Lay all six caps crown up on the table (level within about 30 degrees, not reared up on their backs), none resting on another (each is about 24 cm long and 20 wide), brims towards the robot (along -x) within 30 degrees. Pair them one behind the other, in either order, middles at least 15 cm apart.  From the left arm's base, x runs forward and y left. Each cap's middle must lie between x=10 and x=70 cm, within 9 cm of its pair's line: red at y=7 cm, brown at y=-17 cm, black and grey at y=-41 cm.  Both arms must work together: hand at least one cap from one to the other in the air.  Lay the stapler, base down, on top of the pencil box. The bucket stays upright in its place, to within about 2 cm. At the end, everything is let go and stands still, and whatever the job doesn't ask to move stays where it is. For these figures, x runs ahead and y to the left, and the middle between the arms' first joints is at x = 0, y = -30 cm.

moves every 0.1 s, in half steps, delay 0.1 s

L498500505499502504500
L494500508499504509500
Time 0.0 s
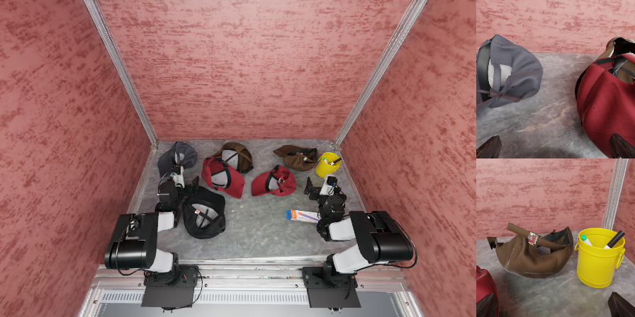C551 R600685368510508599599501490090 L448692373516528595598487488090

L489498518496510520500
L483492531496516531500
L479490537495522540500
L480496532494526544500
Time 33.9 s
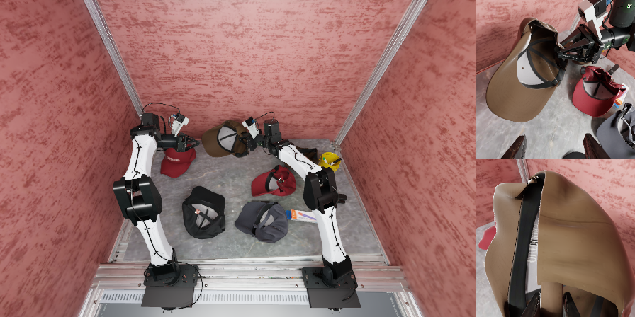C551 R508669419421535550555505584015 L461653393582542539555464424047

R500416500529480528490 L508502499500504494500
R507436502522484522490 L506502500
R510446499520486521490
R509452497517486518490
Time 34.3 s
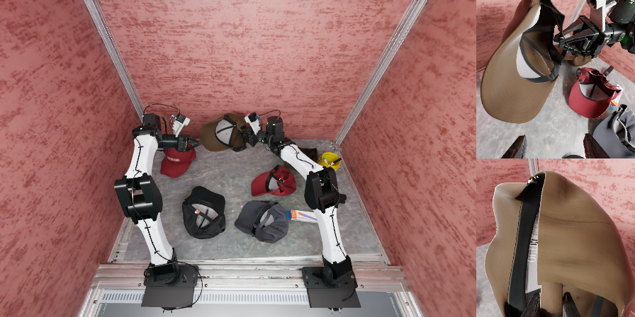C551 R507660420414520546548502588015 L462653393584539537552462423047

R509456495517488518490 L498504501
R509464495513490514490 L498504501
R509468497513490513490 L497504499
R509476497511492509490 L497504499
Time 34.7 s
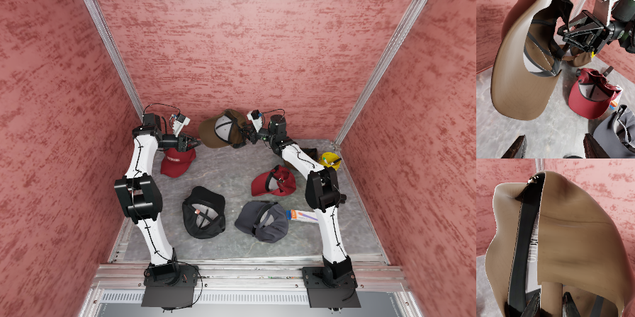C551 R507655419410512543543501590015 L462653393584539537551462423047

R511478496510492509490 L499504498
R511476496510494511490
R512478498510494509490
R512486498509496507490
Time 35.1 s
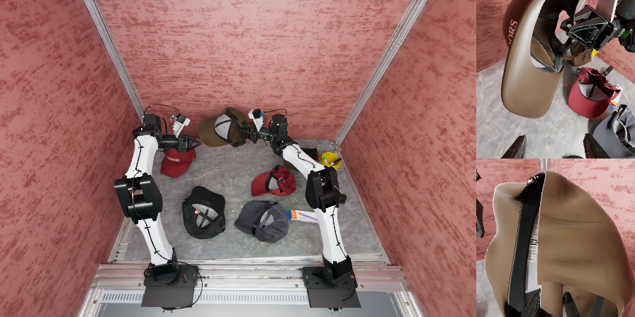C551 R507652419409507540541500591015 L462654393584539537551461423047

R513492500508498504490
R513496500505498502490
R511498501
R511498502
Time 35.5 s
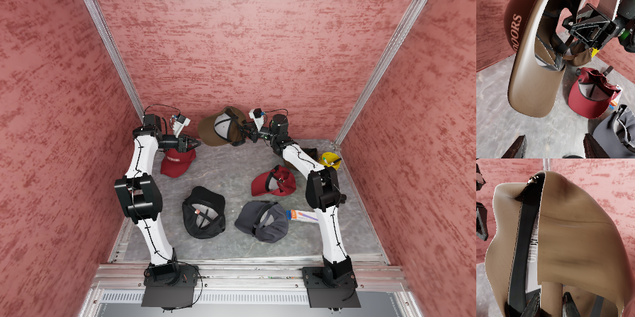C551 R507651418408505539539500592015 L462654393584539537551461423047

R511498502
R507498502
hold
R499496498
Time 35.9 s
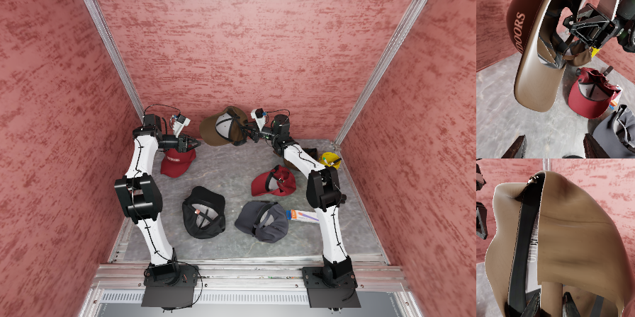C551 R509651419408504539539499592015 L462654393584539537551461423047

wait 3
R503498497504498499490
R507500495506496498490 L500500500
R515500488513490495490
R524498483521484493490
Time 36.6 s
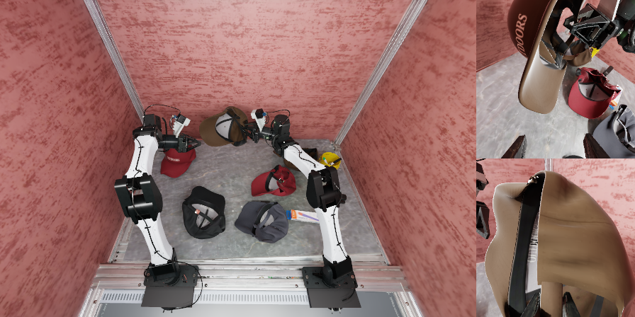C551 R509651418407504538538498593015 L462654393584539537551461423047

R527494480525482493490 L504498501498502501500
R526488478527482493490 L509498501498506501500
R518486479523484494490 L529502505495512504500
R510484480520486495490 L548512511491516505500
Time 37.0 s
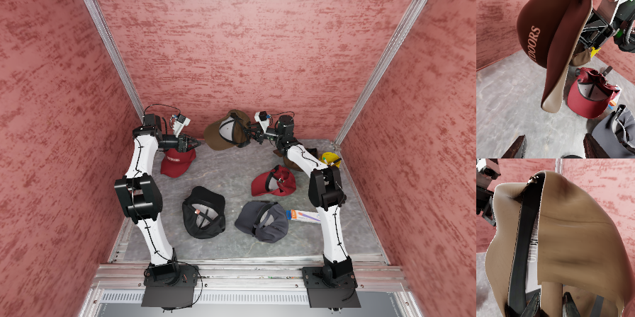C551 R513653417405504531531490595015 L463652393585539537551461423047

R505482483514490497490 L542528511489514504500
R502482487510494499490 L539544510486510503500
R502482493508498499490 L529546511489504504500
R502482495508500499490 L529540515492502503500
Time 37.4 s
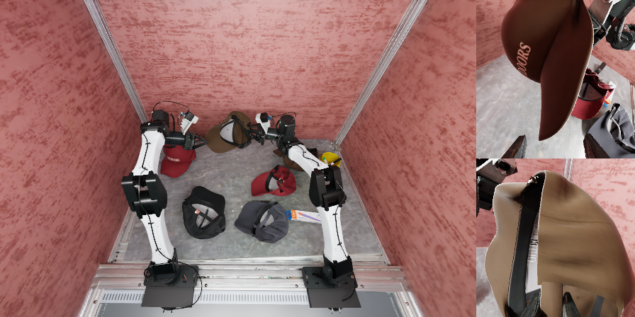C551 R514653415404504527526485595015 L470652394586540530546461420047

R502482495506500500490 L522536516492502503500
R503482497 L519536517492500503500
R503484497 L515532518
R503484497 L513534519
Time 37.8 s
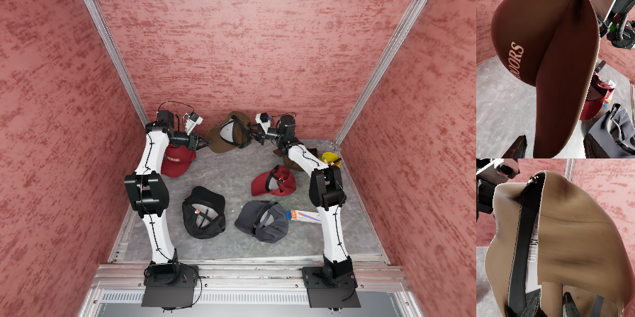C551 R514653415404504526526484595015 L474654394586541529545461420047

R503484497 L517538518494500500500
R503484497 L514536516
R503484497 L512532515
R502486495 L512532515
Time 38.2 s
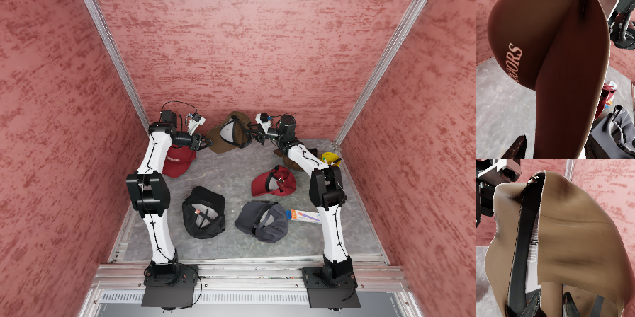C551 R514653415404504527526483595015 L476655395587541528545461420047

R501486496 L509532514494498502460
R501492496 L506530513494498502460
L504526511496500501474
R497504499510498499490 L510520492482502491488
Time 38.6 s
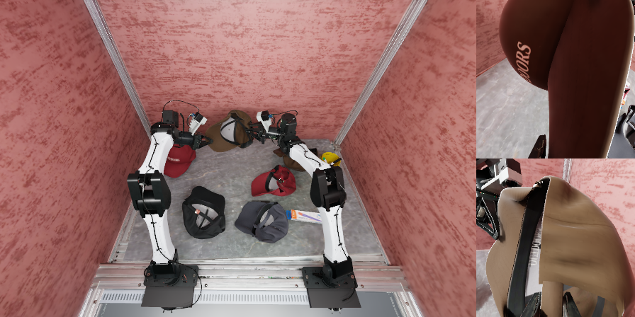C551 R515650415404504528527488596016 L476657399584544533548470418012

R497502497515496499490 L512518485476502485490
R496500495516496499490 L513516483473502484491
R496498495516496499490 L513516483471502483491
R496496495516496499490 L511512483473502484491
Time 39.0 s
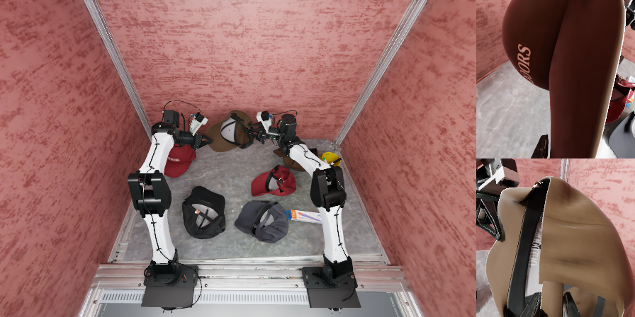C551 R515652415404505529528490595016 L476658400583545534549473417010

R494490496516496499490 L511508482476502485491
R494486496519496500490 L511502482476500487491
R494484496519496500490 L509498482479500488491
R497484497519496500490 L509498482481500488491
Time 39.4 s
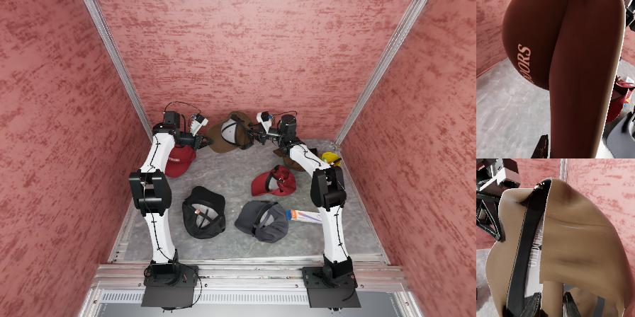C551 R515653415404506529528491596016 L477659400584544532548470418010

R497484497519496500490 L507498483482500489491
R497484497517496500490 L507498483483500489491
R497484497517496500490 L507498485484500491491
R497486497517496500490 L506498485487502492491
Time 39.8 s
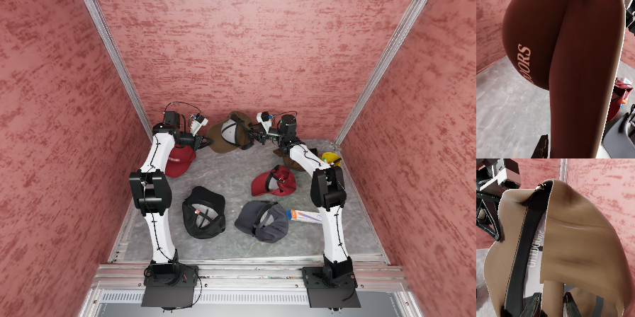C551 R515653415404506529528491595017 L477659400584544531548467419010

R497486499517496500490 L504498488491502493491
R497486499515496501490 L505498490494502494491
R497490497515496499490 L505500490494502496491
R499494498513496500490 L503502490495502498491
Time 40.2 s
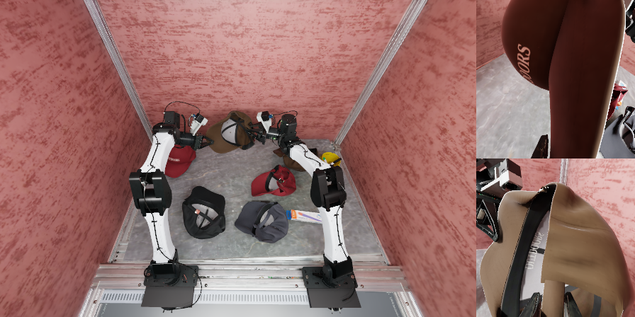C551 R515652415404505529528489595017 L477659399585543530547463420010

R499494496513496500490 L503502490495502498491
R499494496513498500490 L503502490495502498491
R497494497513498500490 L503502490
R499494496511498501490 L503502490
R499494496510498499490 L503502490
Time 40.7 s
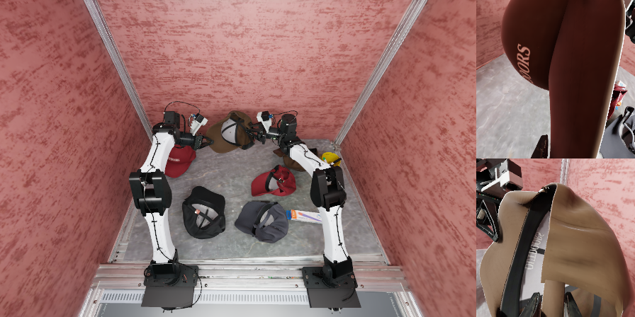C551 R515652416404505528528488595017 L477659399585543530547463420010

R499494496510498499490 L503502490
R499494496510498499490 L503502490
R499494496510498499490 L503502490
R499494498510498499490 L503502490
R499498498506498500526 L502500495497502499491
R500498500500500500526 L500500500500500500491
R511504501492504501520 L498500505508500504492
R525528523456520501500 L487512536539498527492
